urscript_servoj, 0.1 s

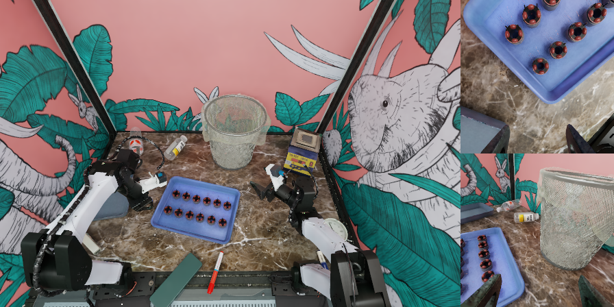R joints 6 67 24 31 -39 -11, 329 -169 203, 70 69 -15, 71 -70 6, 79. L joints -8 80 67 -70 11 51, 253 255 147, 11 -20 -97, -83 -56 2, 54. Camera -125 -23 900, 63 -4 -77, -1 -100 4
servoj([0.1080, 1.1690, 0.4273, 0.5469, -0.6824, -0.1894]) # right
rq_move(33) # right
servoj([-0.1445, 1.3920, 1.1695, -1.2184, 0.1881, 0.8836]) # left
rq_move(103) # left

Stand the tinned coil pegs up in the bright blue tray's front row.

rq_move(31) # right
servoj([-0.1439, 1.3856, 1.1819, -1.2182, 0.1936, 0.8784]) # left
rq_move(102) # left
